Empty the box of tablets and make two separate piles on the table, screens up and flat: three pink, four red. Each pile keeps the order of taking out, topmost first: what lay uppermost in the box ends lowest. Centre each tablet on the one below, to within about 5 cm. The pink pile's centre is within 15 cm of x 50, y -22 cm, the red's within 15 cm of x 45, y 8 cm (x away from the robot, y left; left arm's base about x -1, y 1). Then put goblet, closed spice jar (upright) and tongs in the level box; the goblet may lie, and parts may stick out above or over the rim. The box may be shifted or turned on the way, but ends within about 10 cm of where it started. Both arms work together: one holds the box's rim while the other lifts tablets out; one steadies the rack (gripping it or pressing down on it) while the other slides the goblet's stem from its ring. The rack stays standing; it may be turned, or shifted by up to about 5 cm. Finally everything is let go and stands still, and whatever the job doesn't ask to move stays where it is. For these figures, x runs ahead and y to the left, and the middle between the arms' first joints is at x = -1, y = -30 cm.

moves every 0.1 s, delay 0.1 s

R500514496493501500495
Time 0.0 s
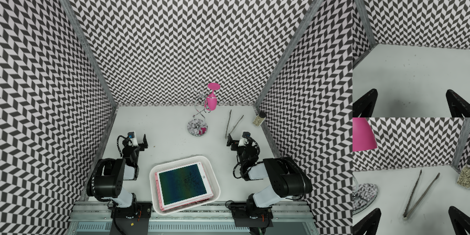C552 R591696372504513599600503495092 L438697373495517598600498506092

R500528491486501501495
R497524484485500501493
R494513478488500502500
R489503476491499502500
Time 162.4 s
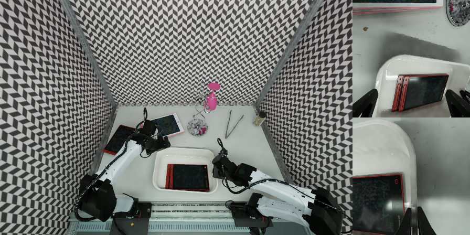C552 R553711323484589543597521492008 L481692347536589526591460511090

R493509481492487499493 L516514454489524517500
R493509481492487499493 L513514453489524517500
R493509481492487499493 L509515453490524517500
R493509481492487499493 L507515453490525518500
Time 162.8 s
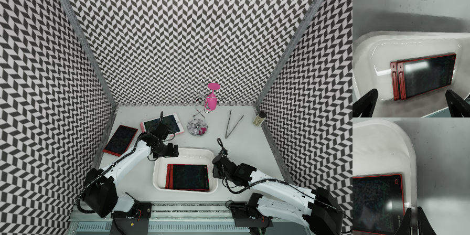C552 R553711323484589543597521492008 L491695337533594513594468489090

R493509481492487499493 L503517453491524518500
R493509481492487499493 L500516457492523517500
R493509481492487499493 L494514464493518515500
R493509481492487499493 L489515471494514514500
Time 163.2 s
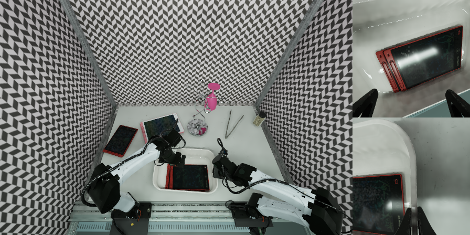C552 R553711323484589543597521492008 L498698326526596501592476468090

R493509481492487499493 L486516475495511513500
R493509481492487499493 L485518477495510513500
R493509481492487499493 L484519477495508513500
R493509481492487499493 L484518479495507512500
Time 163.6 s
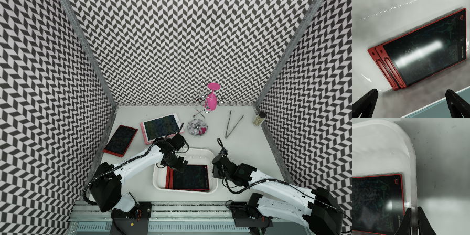C552 R553711323484589543597521492008 L499701322523597498589478460090

R493509481492487499493 L484517481496507512500
R494509481492487499493 L485516482496507511500
R493509481492487499493 L485516482496507511500
R493509481492487499493 L484515482496506511500
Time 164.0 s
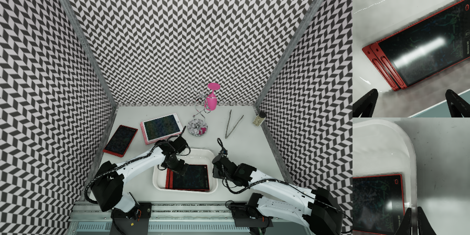C552 R553711323484589543597521492008 L500703320521598497588480456090

R493509481492487499493 L483512484496505511500
R493509481492487499493 L483510486496504511500
R493509481492487499493 L483509487497503510500
R493509481492487499493 L483508487497503510500
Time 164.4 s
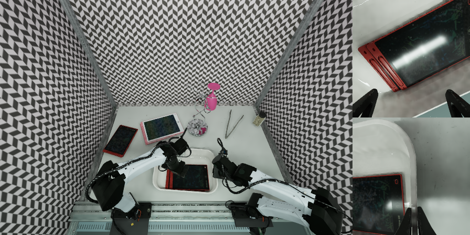C552 R553711323484589543597521492008 L500705319520598496587481454090

R493509481492487499493 L483508487497503510500
R493509481492487499493 L482507487496503510500
R494509481492487499493 L482507488496502510500
R493509481492487499493 L485505489496502508500
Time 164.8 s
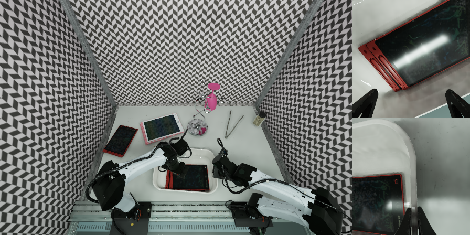C552 R553711323484589543597521492008 L499706318517598496586483453090

R493509481492487499493 L489504491497501506500
R493509481492487499493 L493502494498501503500
R493509481492487499493 L496501498
R494509481492487499493 L499500500
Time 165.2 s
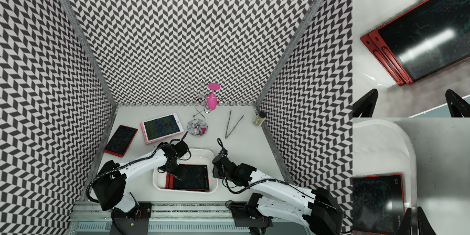C552 R553711323484589543597521492008 L496707315511599493587487452090

R493509481492487499493
R493509481492487499493 L501499501
R493509481492487499493 L501499501
R494509481492487499493 L501499501
R494509481492487499493 L501499501
R493509481492487499493 L501499501
R493509481492487499493 L501499501
R493509481492487499493 L502499501
R493509481492487499493 L502499501
R494509481492487499493 L502511500
R494509481492487499493 L502521500
R494509481492487499493 L501521500
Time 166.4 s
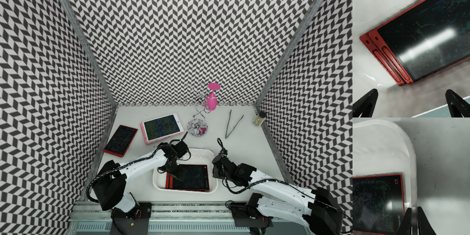C552 R553711323484589543597521492008 L495708315511599493586487451090

R493509481492487499493 L503521502
R493509481492487499493 L505519503
R494509481492487499493 L504520502
R494509481492487499493 L503516502
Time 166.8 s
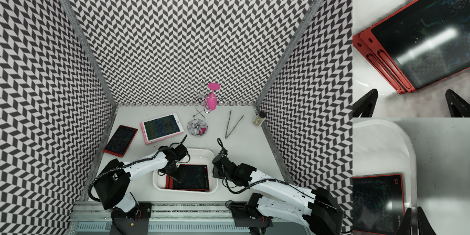C552 R553711323484589543597521492008 L495715315511599492587487452090

R494509481492487499493 L504513502
R493509481492487499493 L504511502
R493509481492487499493 L502512502
R493509481492487499493 L502512501
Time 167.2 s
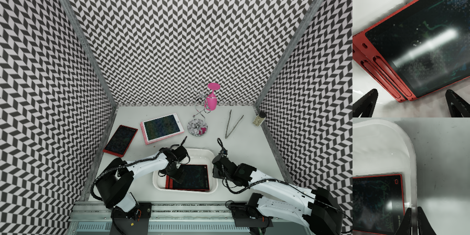C552 R553711323484589543597521492008 L496718315511599493586487452090

R494509481492487499493 L501512500
R494509481492487499493 L501512501
R494509481492487499493 L501509500
R493509481492487499493 L501506501
